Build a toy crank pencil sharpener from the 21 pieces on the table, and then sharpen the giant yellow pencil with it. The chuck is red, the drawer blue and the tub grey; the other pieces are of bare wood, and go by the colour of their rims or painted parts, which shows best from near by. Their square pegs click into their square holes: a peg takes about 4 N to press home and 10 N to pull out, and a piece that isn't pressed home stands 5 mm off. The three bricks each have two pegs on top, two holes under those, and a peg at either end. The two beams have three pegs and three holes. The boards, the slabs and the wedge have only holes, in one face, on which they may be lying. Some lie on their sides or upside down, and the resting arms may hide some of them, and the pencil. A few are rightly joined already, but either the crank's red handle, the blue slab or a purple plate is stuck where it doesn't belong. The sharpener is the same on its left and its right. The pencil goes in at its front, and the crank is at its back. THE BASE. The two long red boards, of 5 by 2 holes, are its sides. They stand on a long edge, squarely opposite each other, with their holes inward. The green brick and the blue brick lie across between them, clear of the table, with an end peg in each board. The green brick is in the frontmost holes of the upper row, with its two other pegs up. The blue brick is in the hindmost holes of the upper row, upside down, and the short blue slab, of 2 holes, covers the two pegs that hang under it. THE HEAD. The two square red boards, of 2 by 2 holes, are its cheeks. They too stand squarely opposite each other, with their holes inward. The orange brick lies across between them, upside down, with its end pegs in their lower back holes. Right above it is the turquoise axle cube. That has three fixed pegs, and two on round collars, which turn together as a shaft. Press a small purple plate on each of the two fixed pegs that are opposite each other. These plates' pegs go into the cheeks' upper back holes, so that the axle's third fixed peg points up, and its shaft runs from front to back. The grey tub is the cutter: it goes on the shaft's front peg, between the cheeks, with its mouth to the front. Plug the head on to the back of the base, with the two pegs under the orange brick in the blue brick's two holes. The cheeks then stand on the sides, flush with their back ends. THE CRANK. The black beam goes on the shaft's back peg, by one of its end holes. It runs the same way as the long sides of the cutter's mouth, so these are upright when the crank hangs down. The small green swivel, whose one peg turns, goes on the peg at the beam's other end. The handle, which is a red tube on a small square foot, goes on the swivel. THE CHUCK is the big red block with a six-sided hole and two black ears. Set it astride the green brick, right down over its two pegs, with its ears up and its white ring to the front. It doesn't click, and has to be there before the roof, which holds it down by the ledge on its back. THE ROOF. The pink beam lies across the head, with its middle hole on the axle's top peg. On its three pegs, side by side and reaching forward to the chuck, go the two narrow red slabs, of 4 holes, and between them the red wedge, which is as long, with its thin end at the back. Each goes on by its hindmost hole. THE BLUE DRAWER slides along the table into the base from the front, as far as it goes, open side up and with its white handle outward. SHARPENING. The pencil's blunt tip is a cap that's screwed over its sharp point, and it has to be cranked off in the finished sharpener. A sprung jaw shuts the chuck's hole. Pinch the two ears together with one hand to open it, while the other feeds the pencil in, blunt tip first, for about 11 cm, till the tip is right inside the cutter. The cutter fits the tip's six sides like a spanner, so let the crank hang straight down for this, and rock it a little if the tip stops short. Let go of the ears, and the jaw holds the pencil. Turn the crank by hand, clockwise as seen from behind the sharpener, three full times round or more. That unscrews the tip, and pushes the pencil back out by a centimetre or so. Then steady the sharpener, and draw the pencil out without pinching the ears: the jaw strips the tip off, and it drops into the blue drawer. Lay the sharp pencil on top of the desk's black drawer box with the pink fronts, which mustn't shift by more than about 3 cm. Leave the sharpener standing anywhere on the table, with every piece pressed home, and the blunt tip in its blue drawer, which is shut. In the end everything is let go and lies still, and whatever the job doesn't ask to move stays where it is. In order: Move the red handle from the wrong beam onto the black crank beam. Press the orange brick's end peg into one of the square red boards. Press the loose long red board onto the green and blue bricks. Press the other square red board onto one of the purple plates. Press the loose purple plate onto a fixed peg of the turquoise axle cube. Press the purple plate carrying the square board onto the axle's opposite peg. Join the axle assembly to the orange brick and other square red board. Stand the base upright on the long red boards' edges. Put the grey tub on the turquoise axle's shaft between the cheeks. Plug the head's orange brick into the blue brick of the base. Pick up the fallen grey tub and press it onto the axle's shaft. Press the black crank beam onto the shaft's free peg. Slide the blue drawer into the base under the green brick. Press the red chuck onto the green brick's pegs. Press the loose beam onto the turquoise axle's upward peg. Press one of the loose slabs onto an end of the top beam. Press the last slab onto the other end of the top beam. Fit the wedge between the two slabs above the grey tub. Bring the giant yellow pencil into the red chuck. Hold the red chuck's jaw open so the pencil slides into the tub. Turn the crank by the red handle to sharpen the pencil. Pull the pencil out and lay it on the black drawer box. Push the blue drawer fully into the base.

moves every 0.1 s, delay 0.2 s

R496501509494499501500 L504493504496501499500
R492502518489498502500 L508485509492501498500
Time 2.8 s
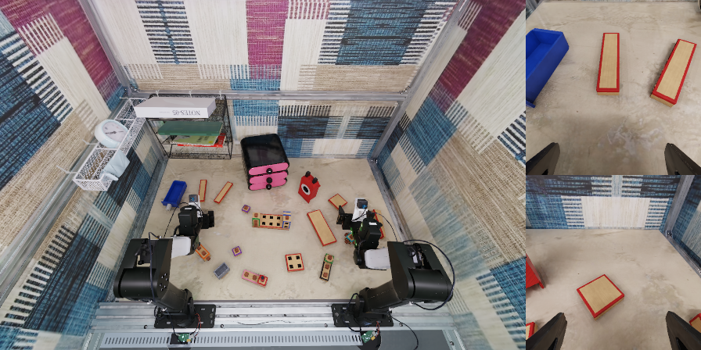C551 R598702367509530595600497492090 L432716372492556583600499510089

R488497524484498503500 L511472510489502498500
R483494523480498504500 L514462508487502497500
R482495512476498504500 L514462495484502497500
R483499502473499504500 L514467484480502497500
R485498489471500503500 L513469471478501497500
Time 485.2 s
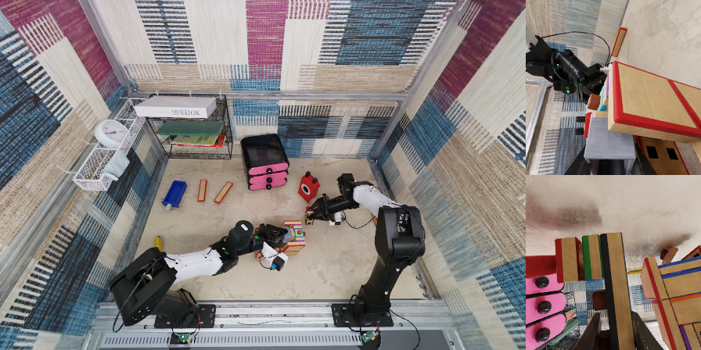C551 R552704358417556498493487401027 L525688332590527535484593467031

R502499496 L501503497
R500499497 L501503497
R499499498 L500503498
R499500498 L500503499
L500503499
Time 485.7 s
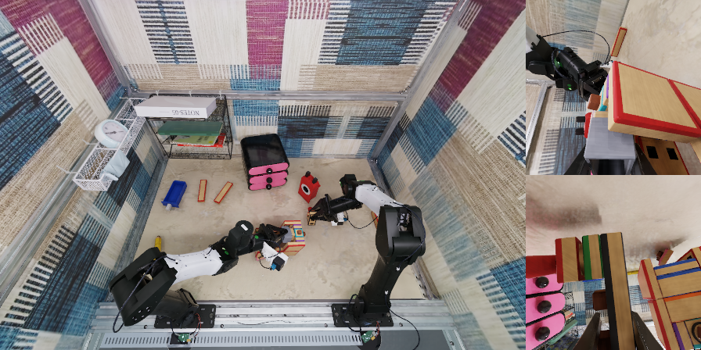C551 R554704357417556497494487401027 L525688332590527535484593467031

L500503499
L500502499
L500503499
L500502498
L500502499
L500502499
L500503499
R507495499 L500501499
R515491500 L500499500499500500490
R521487501 L500497500497500499490
R523486501 L500495500495500498490
R521486498 L501493500492500497490
R519488496 L502491500490500497490
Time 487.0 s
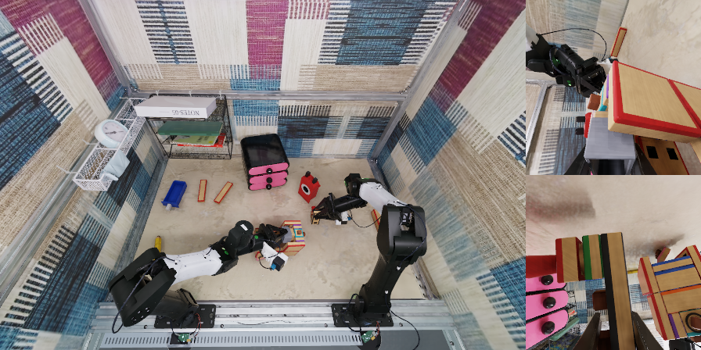C551 R558702357417556498494487401027 L525688332590528535484593467031

R517489495 L502489502488500496490
R516489496 L502488504486501495490
R515490495 L502489505484501495490
R515491496 L502490505482501495490
R513493495 L503491505481502495490
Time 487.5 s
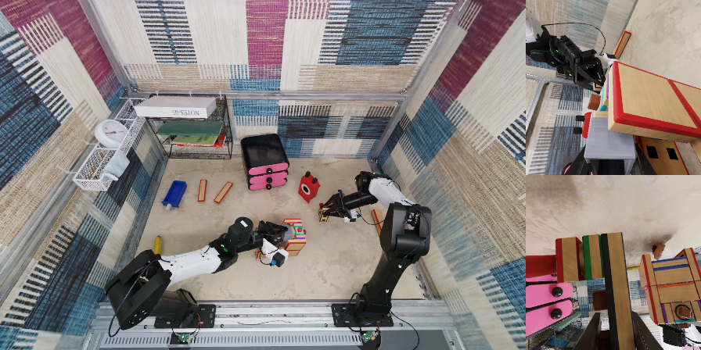C551 R566697358417555498494488401027 L525684333590527533488590458031

R512494496 L504493506479502494490
R509496495 L504495509478502494490
R508497496 L505499510476503495490
R505498496 L506504512474503496490
R504499497 L506507512473504496490
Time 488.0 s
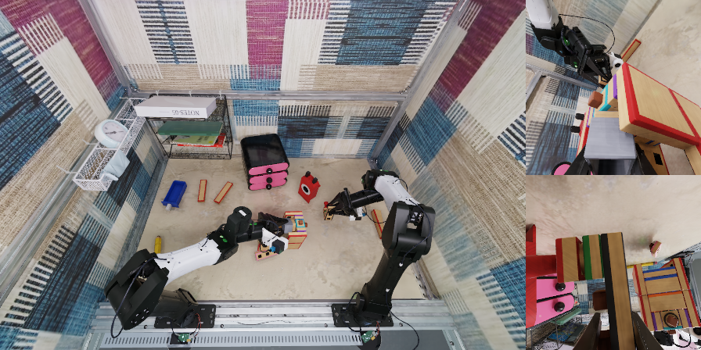C551 R570694358416555498494488401027 L525678337592526529494583445031

R503500497 L506510512472505496490
R502500498 L506510513472505495490
R502500498 L506512513472505495490
R502500498 L506512513472505495490
R502500498 L506513512472506496490
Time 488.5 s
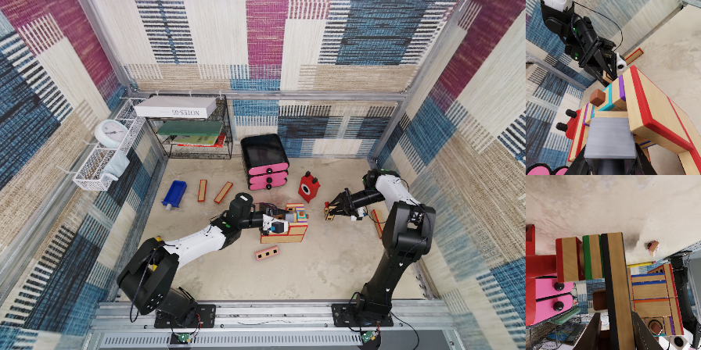C551 R571694358416555497495487401027 L527677346594526521499565424031

R503500498 L506514512472506496490
R502500498 L506517511472506497490
R502500499 L505520509472505498490
R502500499 L504523507472505499490
R502500499 L503524506472504500490
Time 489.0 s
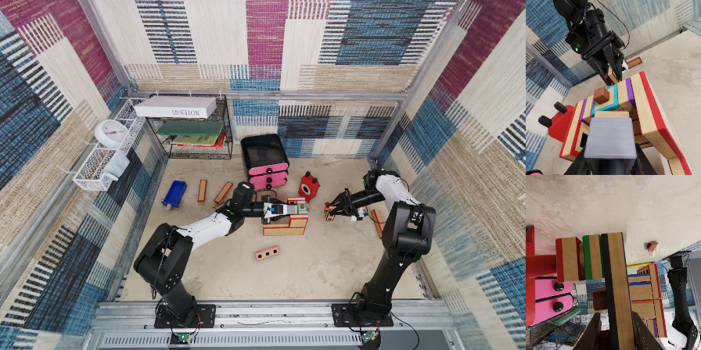C551 R571694357416555497495487401027 L529679354596524513501544410031

L502524505473504500490
L502525504474504500490
L501525501476504500490
L501526500477504500490
L501525498478504500490
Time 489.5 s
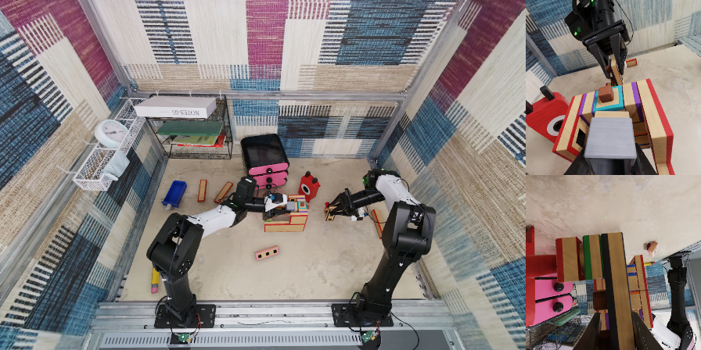C551 R571694357417555497495487401027 L530684359596525506501522402031

L501523498479504500490
L500521496481504500490
L500519496483504500490
L500517495486504501490
L500516495488504501490
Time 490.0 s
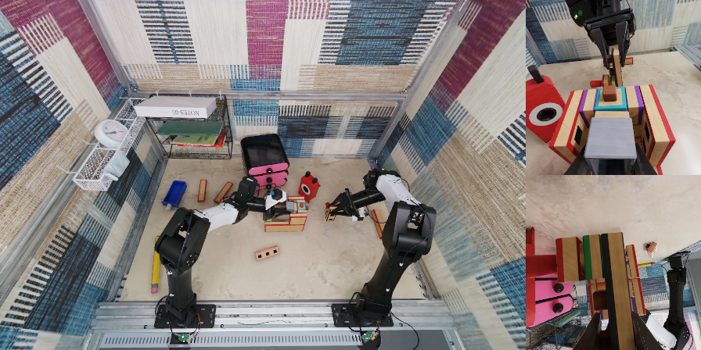C551 R572694357417556497495486401027 L531690361597526502501506400031

L499514494489503501490
L499514494490503501490
L499514494490503501490
L499514494491504501490
L499514494491504501490
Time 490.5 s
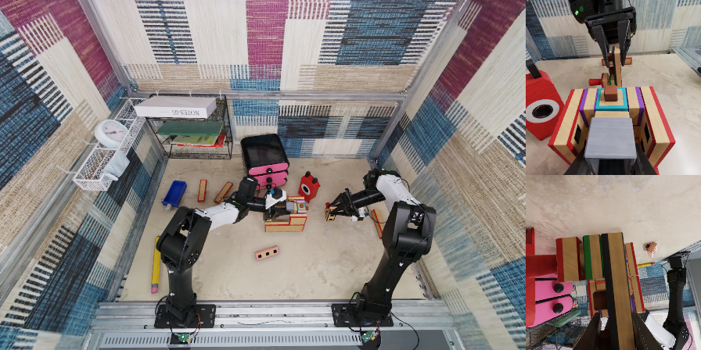C551 R572694357417556497495486401027 L531691361597526501501502400031

L499514494491504501490
L499514494491504501490
L499514494491504501490
L499514494491503501490
L499514494492503501490
L499514494492503501490
L499514494492504501490
L499514494492504501490
L497515494492502501490
L494516493492501501490
L491516493492500501490
L489517492492499501490
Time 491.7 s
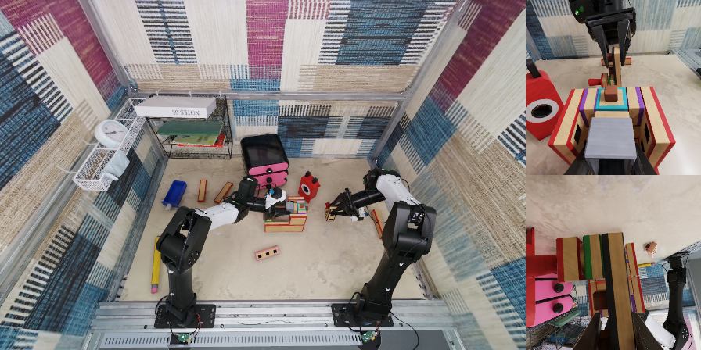C551 R572694357417556497495486401027 L531690361597526501501501400031

L488515492493499501490
L489511492494498500490
L489507493496498500490
L489504494497497500490
L489502495497497500490
